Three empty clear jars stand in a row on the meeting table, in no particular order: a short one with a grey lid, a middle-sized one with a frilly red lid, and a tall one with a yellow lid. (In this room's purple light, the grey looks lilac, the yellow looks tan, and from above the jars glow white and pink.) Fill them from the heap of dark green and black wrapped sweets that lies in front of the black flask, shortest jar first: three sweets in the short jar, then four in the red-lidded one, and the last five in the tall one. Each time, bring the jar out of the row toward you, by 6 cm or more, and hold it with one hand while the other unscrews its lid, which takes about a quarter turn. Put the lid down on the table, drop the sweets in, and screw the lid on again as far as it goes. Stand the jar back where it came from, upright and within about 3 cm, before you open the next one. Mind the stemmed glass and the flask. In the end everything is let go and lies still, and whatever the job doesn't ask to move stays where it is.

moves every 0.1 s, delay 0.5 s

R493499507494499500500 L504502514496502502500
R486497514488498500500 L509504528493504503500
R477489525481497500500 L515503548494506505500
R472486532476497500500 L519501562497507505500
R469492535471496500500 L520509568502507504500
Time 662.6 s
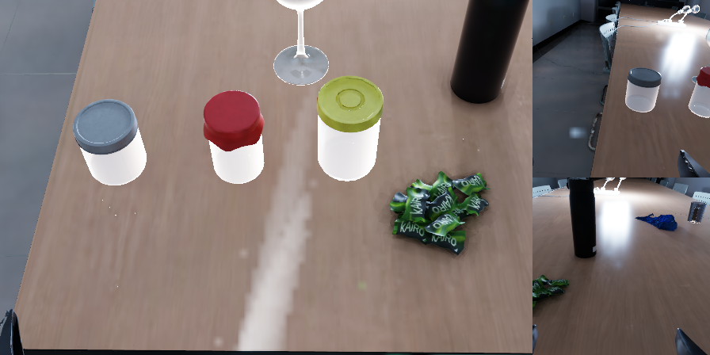C554 R581641312506509599600497495087 L426641317501506600600492499087

R469500532467496500500 L520514567507506502500
R472505527467496499500 L519520562512505500500
R473507522468495500500 L518520559515504499500
R480508514474496500500 L514514547515503499500
R484507509479497500500 L510507538514502499500
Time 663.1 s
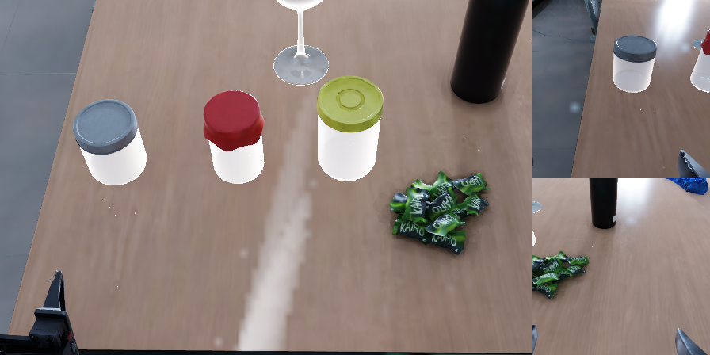C554 R568640326498549587600495505087 L434653341510526596600499490087

R490504504486498500500 L506500524511501499500
R493502502491499500500 L504499515507501499500
R497500499496500500500 L502497506504501499500
R498499499 L501498502
R499498499 L501497500
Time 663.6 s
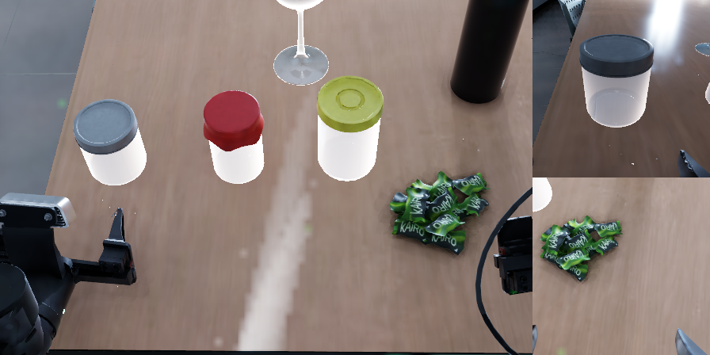C554 R558642336494579561599499512087 L441664363514513598599500486087

R499498499 L501498500
R499498499 L501498500
R500498500 L502498500
R500498500
hold
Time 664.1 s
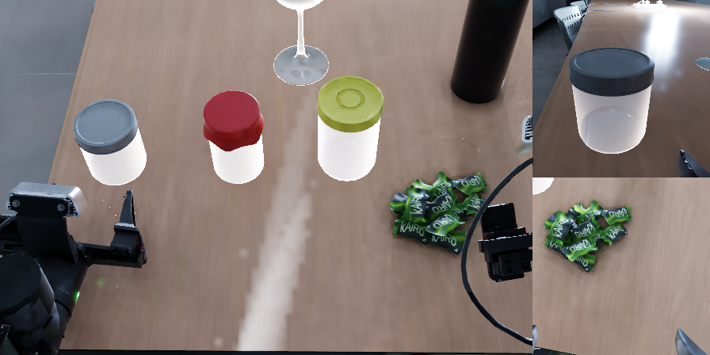C554 R557643336493583555599500513087 L442665367515508599599500485087

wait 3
R496499501498506501500 L501504509502500500500
R492500501496513502500 L503509519
R485503501492525503500 L504510529502500500500
R482505500489535504500 L505508534502500500500
R479505500487542505500 L504507531
R481505499487545505500 L504505526
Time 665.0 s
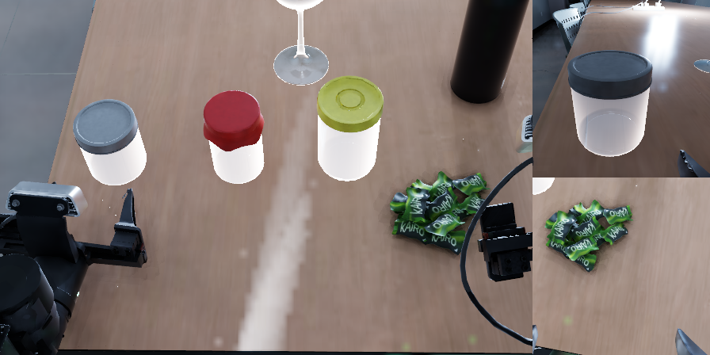C554 R555642337494584555600501509087 L442665369515506599599500485087

R484505497488540504500 L503503519
R488505496489535502500 L502504514
R493504496491527501500 L501505508
R495504496493521500500 L501504506
R498503496495514500500 L500503503
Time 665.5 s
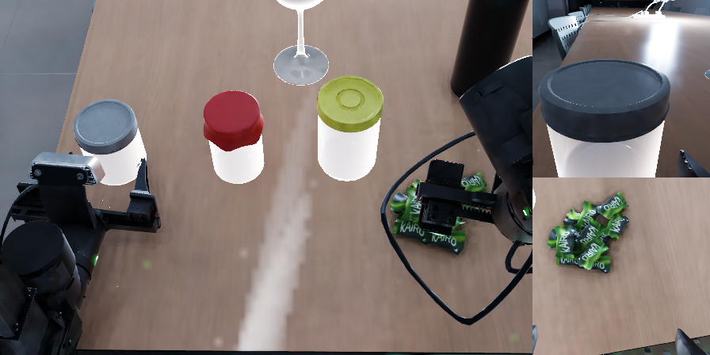C554 R545643339511591540592506462087 L445667382515502599599500485087

R499503496496509500500 L500502501
R501503496497505499500 L499502500499499500460
R501502497498502499500 L499502500499499500460
R502503497 L499502500499499500460
R502502498 L500502500499500500460
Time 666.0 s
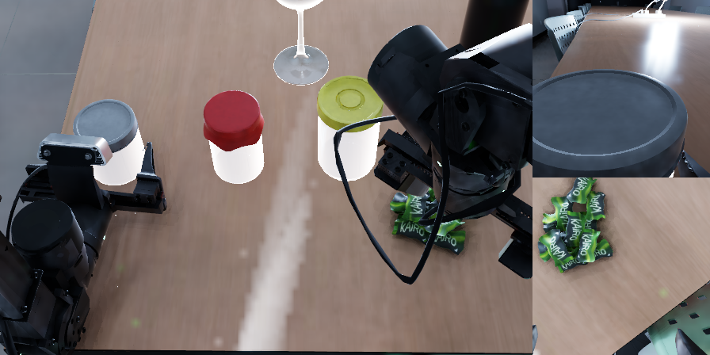C554 R539643339520595523570503428087 L445667387515503599599500485087

R502503498 L500502500499500500460
R502502498 L500502500499500500460
R501502499 L500500500
L500497500
L500498500
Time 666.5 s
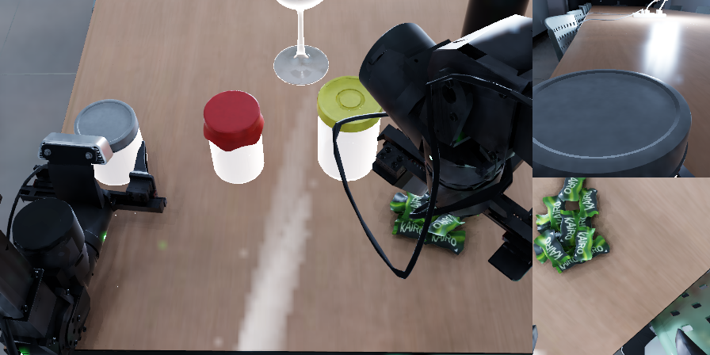C554 R539643338520596522568502426087 L445667387515503599599500485069

hold
L500498500
hold
hold
hold
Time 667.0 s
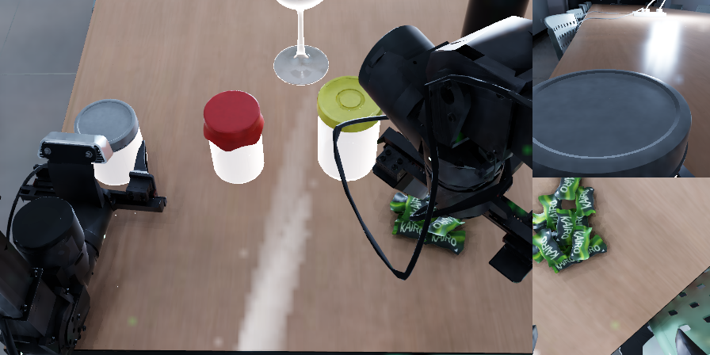C554 R539644338521596521568501426087 L445667387515504599599500485069

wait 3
R497501499500503501500 L504492496501502500490
R494501497499507503500 L508486493501504500490
R487502495498514506500 L526485481501513500490
R481502493498518509500 L541488470502521500490
R476503490497524512500 L553493461502527500490
R473503489497528514500 L556493458503529500490
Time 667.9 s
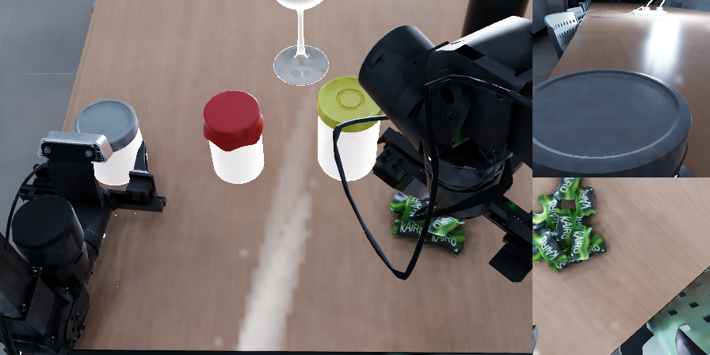C554 R539644338521596520566501425087 L446667385516505599599499484069

R472503489496530514500 L557493457504529500490
R471503489496531514500 L558494456504528500490
R473503489496529514500 L558494455504526500490
R473502489496528514500 L557494454504525500490
R476502492497525512500 L557494454503524500490
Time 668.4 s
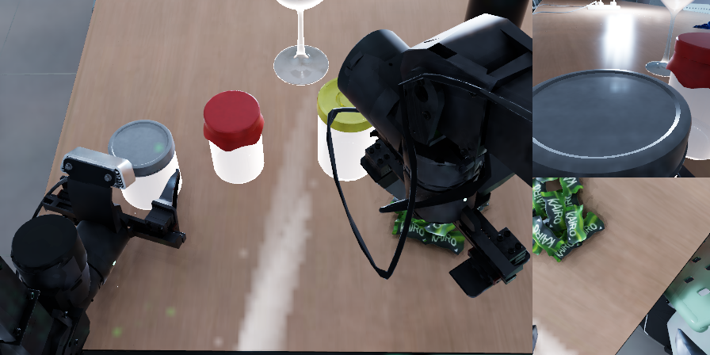C554 R531646335513598512542506409087 L463665371544507589590498456069

R478501493498522511500 L557494454503522500490
R482500495499518509500 L552495457503520499490
R484498496499515508500 L547497461502517499490
R487497497499511507500 L534499471502513499490
R489497497499509506500 L525502480502509500490
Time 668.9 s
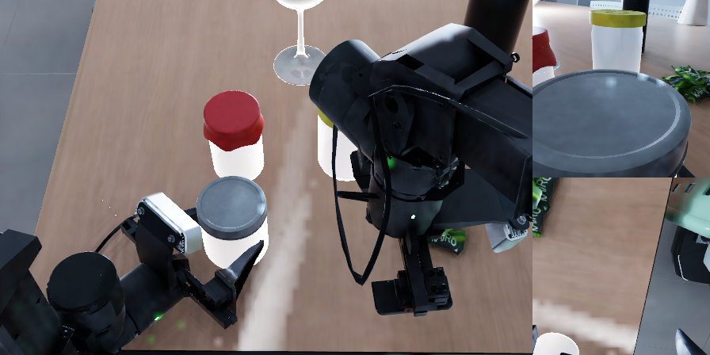C554 R519648330497600504496504400087 L492664347579505561561498421069

R492497497500506505500 L516505487502506500490
R493496498500505504500 L512506491502504500490
R495496499500503503500 L507508495501503499490
R496496500 L503508499
R496496500 L501506500
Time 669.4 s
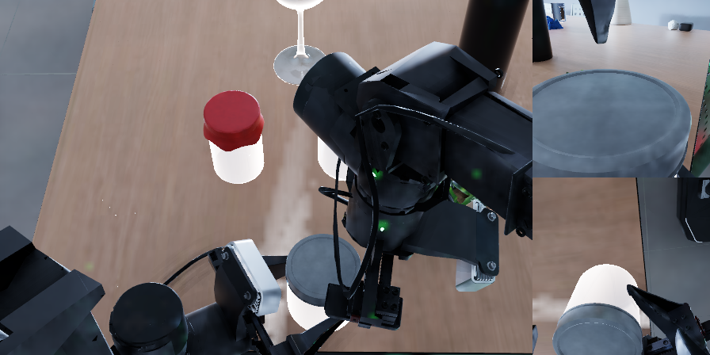C554 R514649329490599503476501403087 L510664332591505542542499409069

R497496500 L500505500
R497496500 L500505499
R497497500 L499504499
R498497500 L499504499
R499498500 L499504499
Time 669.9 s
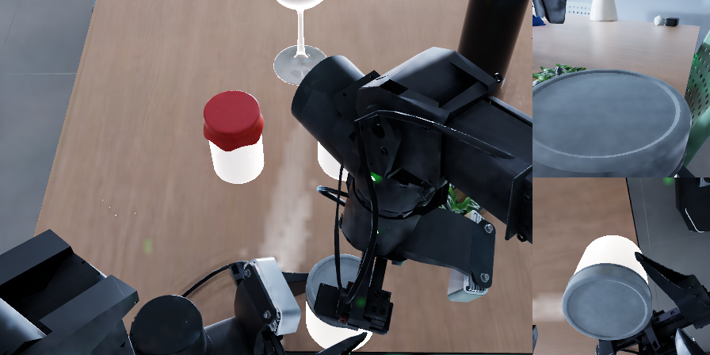C554 R513649328489599503473500404087 L512667330592503539539500408069

L500504499
L499505499
L499504500
L500504500
L500504500
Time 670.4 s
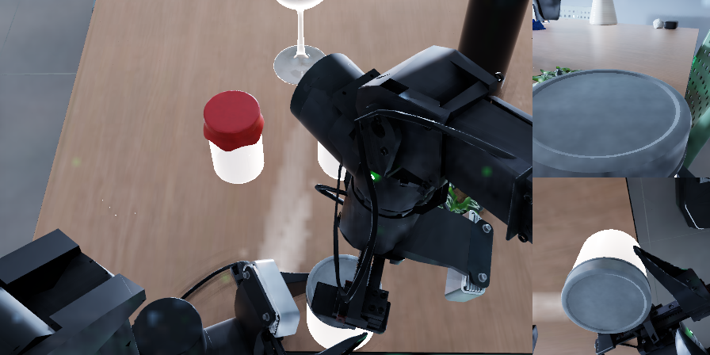C554 R512649328487599504473500404087 L512667330592503539539500408069

L500504500
L500504500
L500504500
L500504500
R497511502502500504500 L499504500
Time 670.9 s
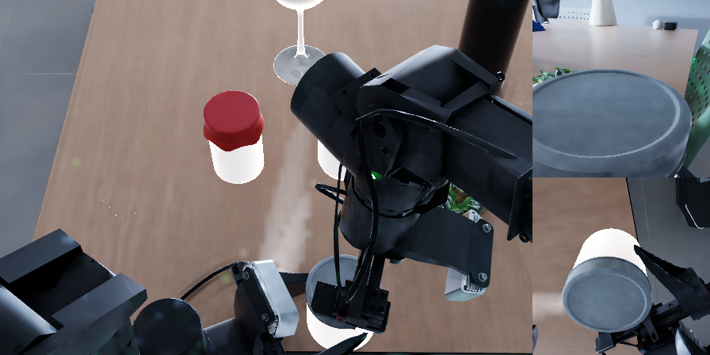C554 R512648328487599504473500404087 L513667330592502538538500408069

R495521504503500508500 L499504500
R495525505502500507500 L500503500
R496523505502499504500 L499504500
R497516503 L499503500
R499511501 L500503500
R499506501 L500503500
R500504499 L499503500
R500503499499499500460 L499503500
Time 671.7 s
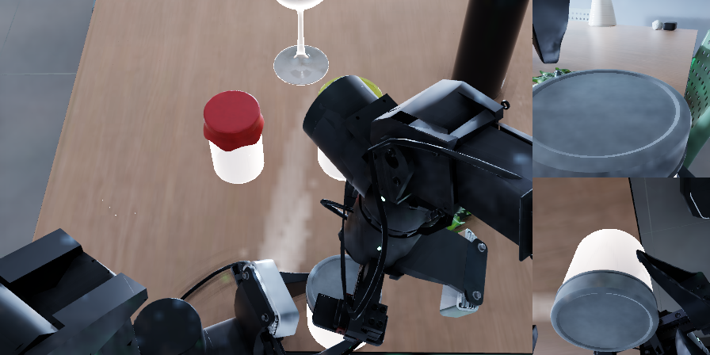C554 R511657329480598507472501404087 L513667330592502538538500408069

R501503499499499500460 L500503499
R501503499499499499460 L499503500
R501503499499499499460 L499503500
R501503499499499499460 L500503499
R501503499499499499460 L499503500
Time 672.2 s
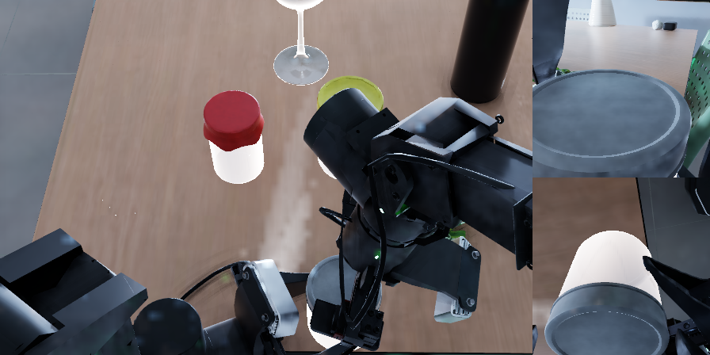C554 R511658330479598507472501404074 L513667330592502538538500408069

R501503499500491499490 L499503500
R501502499500483499490 L500503500
R501503499500466498490 L500503500
R500503498501453498490 L499503499
R501503497501442498490 L500503499
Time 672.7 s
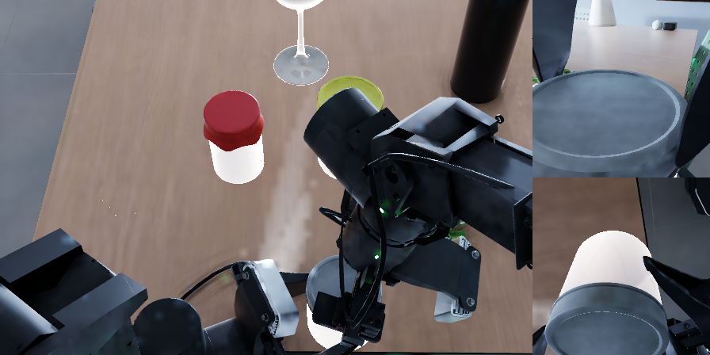C554 R511658330479598507473501404073 L513667330592502538538500408069

R501503497501438498490 L500503498
R501503497501438498490 L500503498
R501503498501440498490 L500503498
R501503498501450499490 L500503498
R501503498502459499490 L500502499
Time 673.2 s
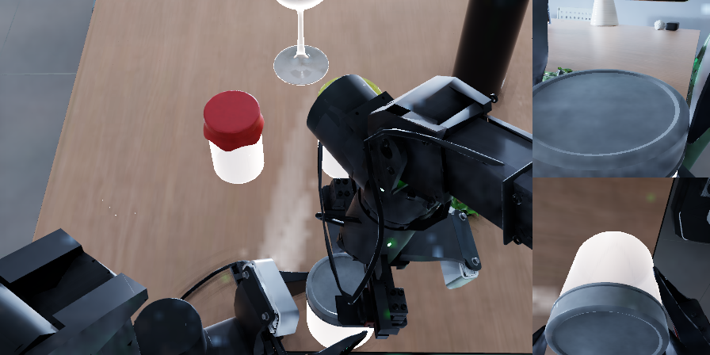C554 R511658330480598494533501406073 L512667331592502539539500408069

R501503499501474499490 L501502499
R500503499501484499490 L501502499
R500503499500493499490 L500502499
R500503499500497498490 L500503499
R500503499 L500503498
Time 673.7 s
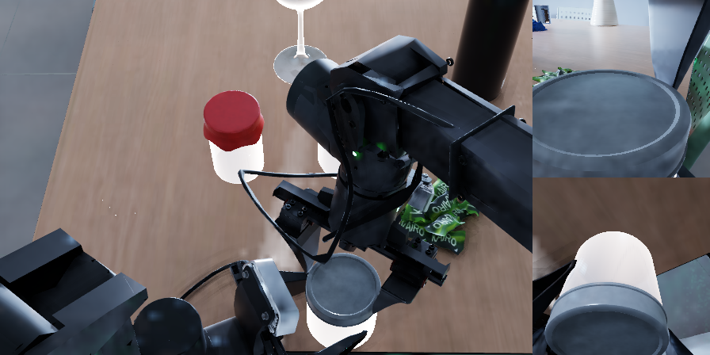C554 R511658330490598482590501456073 L512667331592502539539500408069

R500503499 L500502499
R500503499 L500502499
R500503499 L501502499
R500503499 L500502499
R500503500 L500502499
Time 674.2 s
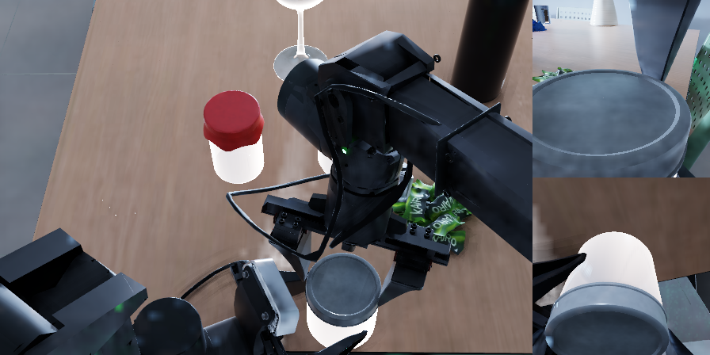C554 R511658330492598482594501465073 L512667331592502539539500408069

R500503500 L500502499
R500491499 L500502499
R501479499 L500502499
R509475499 L501502499
R516476500 L501502499
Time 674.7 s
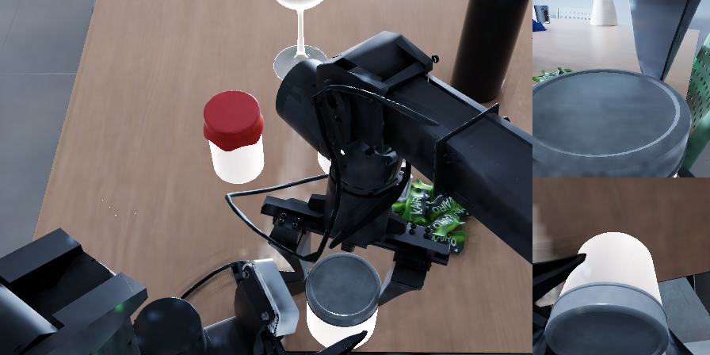C554 R511658330492598482594501465073 L512667331592502539539500408069

R537486503 L500502499
R553491506 L500502499
R565499509 L500502499
R568505511503500501490 L500502500
R568514510503499501490
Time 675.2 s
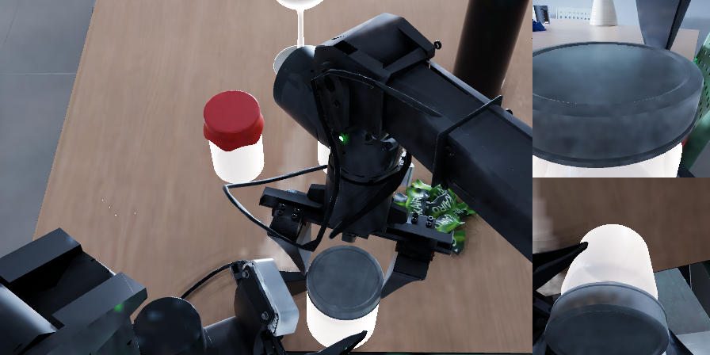C554 R515653329494598480594499466073 L512667331592502539539500408069

R566522511504499501490 L500502499
R556528510504499500490 L500502499
R548531510504498500490 L500502499
R531530509503498501490 L500502499
R521528508503499501490
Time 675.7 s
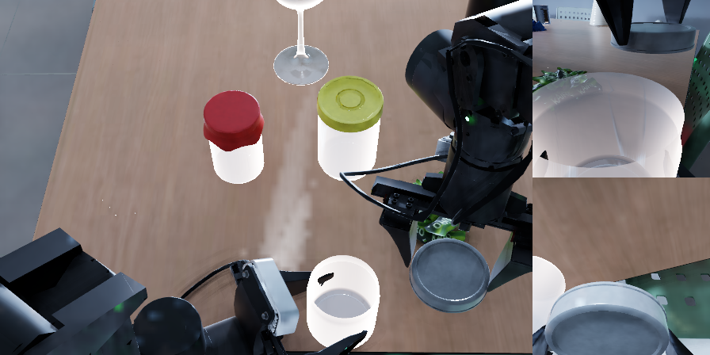C554 R546657331493597479593498464073 L512667331592502539539500408069

R509524506
R504519504
R501511504 L500502499
R501506503
R501504503
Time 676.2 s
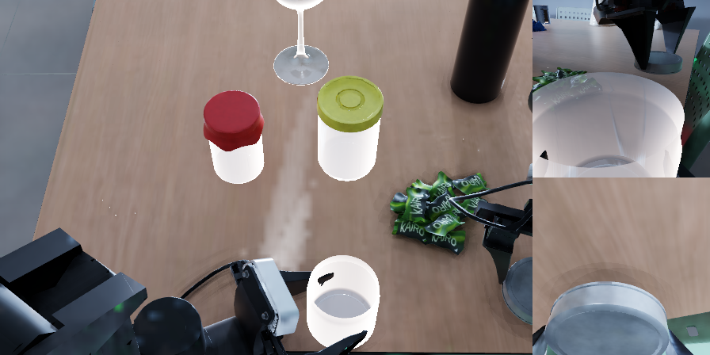C554 R564672333493598480594499465073 L512667331592502539539500408069

R501504503
R501503503
R501503503 L500502500
R501503503
R501503503 L500502499
